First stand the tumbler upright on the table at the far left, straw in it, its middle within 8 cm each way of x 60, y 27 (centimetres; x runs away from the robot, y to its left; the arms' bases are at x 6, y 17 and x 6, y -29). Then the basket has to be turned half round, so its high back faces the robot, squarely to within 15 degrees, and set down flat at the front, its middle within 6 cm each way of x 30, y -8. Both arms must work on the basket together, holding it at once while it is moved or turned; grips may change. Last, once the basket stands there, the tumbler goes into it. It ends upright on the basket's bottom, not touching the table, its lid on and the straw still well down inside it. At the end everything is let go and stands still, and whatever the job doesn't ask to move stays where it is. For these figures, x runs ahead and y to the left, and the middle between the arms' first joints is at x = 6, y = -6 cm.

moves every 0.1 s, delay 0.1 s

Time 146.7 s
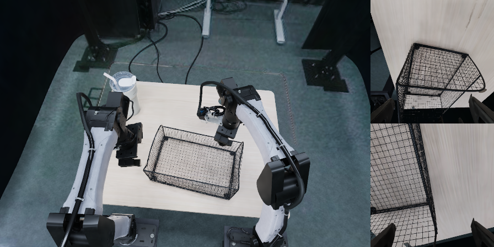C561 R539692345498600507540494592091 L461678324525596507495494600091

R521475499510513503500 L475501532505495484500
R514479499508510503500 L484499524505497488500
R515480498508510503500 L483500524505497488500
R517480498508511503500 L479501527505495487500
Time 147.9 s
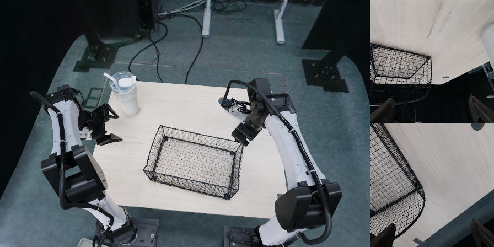C561 R555681342498597524566483573091 L439686350557580520474494596091

R523484494509512502500 L471506533506491486500
R518485495508509502500 L478505524505493488500
R519485494508510502500 L480504526505493488500
R521487493509511502500 L479503531506492486500
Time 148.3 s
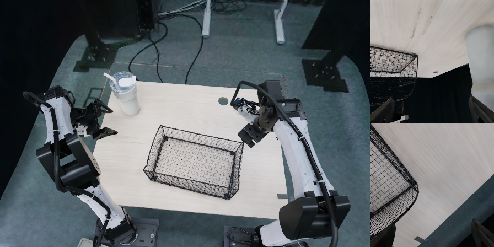C561 R561679340500596529573480565091 L432689358564572527467495594091

R525487491510512502500 L474506536506491484500
R526486489510513502500 L476509537505490482500
R525487489509512502500 L480506538505490482500
R523489490509511502500 L484502535504491483500
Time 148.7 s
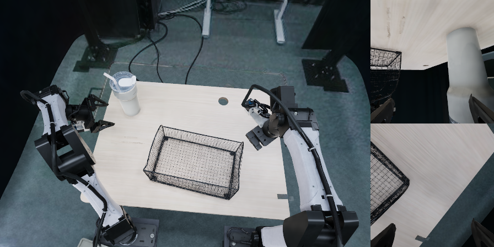C561 R569677337503593536581477553091 L426694370572561535460495591091

R517490492507509502500 L487499527503492486500
R513491493506507502500 L490498522502492487500
R511492495506506501500 L492497519501493488500
R510492495506505501500 L493497518501494489500
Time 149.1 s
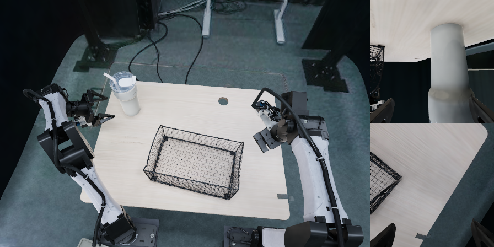C561 R574676335505592539586475546091 L424694379576551540455496589091

R509492495506505501500 L494499516500495490500
R508491496506504501500 L495500513500495491500
R507492496505504501500 L495499512500495492500
R506492497505503501500 L495499511499496492500
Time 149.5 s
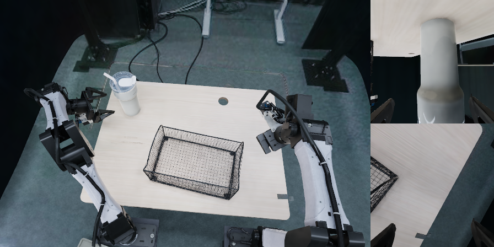C561 R576676334507591541587475542091 L423695383577546543452497588091

R506493497505503501500 L496500511499496492500
R506492497506503501500 L496501510499496492500
R504492497505502501500 L497501506498497493500
R502492498505502501500 L498500504498498494500
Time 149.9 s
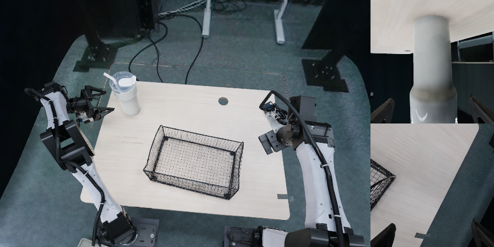C561 R578676333508590542588474539091 L422695385578543545450498587091

R500493499504501501500 L498499503498498495500
R500493499504501501500 L498500502498498495500
R500493499504501501500 L499500501498498495500
R500493499504501501500 L499501500498498496500
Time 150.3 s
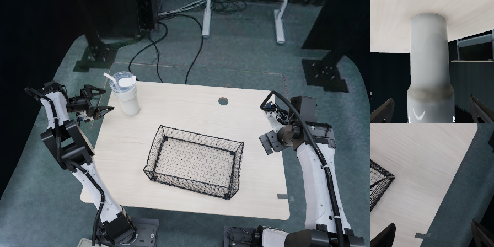C561 R578675333508590543589474538091 L422695386578542546450498587091

R500494499503500501500 L499501500498498497500
R500497499 L499501499498499497500
L499501499
L499502500
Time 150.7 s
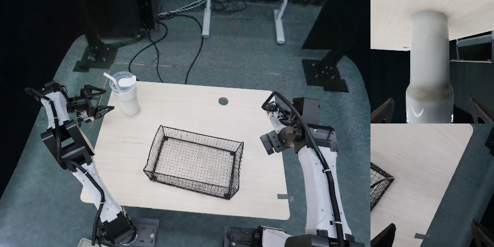C561 R578674332508589545589473537091 L422695386579541546449502586091

hold
L499498500
L499498500
L499498500
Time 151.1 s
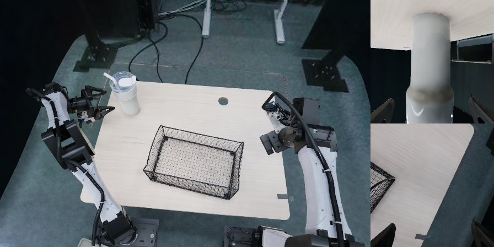C561 R578674333507589545589474537091 L422695386579540545449503586091

L500498501
hold
hold
hold
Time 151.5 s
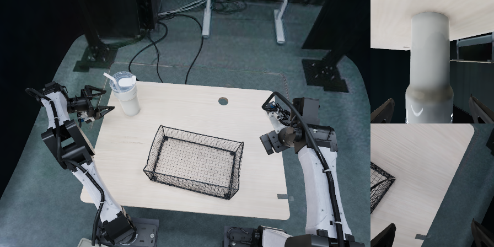C561 R578674333507589545589474537091 L422695387579540546449502586091

hold
L508503504
L517506508500501501500
L526510510
L534506510497502499500
L533499508497502499500
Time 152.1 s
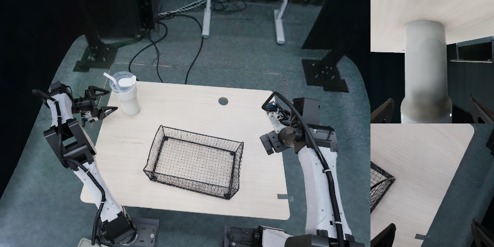C561 R578674333507589545589474538091 L427702390580540545450501587091

L523491505
L517490503
L514490503
L515491503
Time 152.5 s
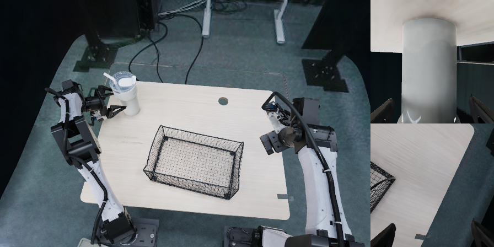C561 R578674333507589545589474538091 L432703393580540544451502587091

L515492502
L514492501
L512491501500500501500
L511491501
